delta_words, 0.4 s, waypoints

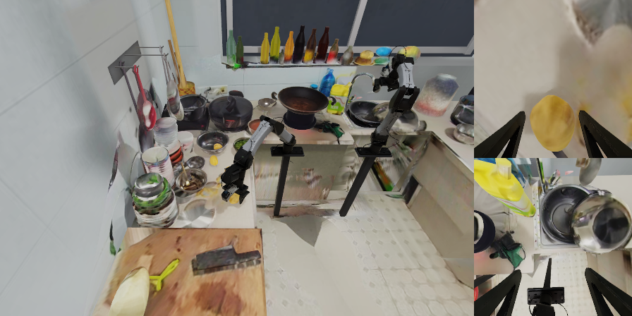R 935 710 1436, 2 89 45, 100 0 -4, 92. L -19 998 783, -17 95 -24, -81 0 58, 80. Camera 1019, 0 67 74, 100 1 0

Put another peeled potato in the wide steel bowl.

R right 0 tipaway 0 L right 1 down 1 away 1 tipaway 0 close 3
